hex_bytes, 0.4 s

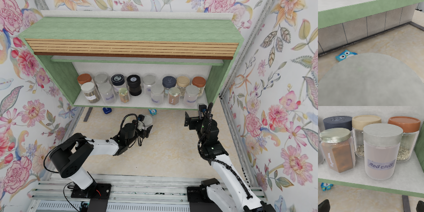R 194 618 455, -10 19 98, 99 0 10, 94. L -80 767 480, 52 32 79, 84 1 -55, 77. Camera 891, 0 78 63, 100 0 0

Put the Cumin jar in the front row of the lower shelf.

800800800800800800000BD073B6E898B80A78A9D1
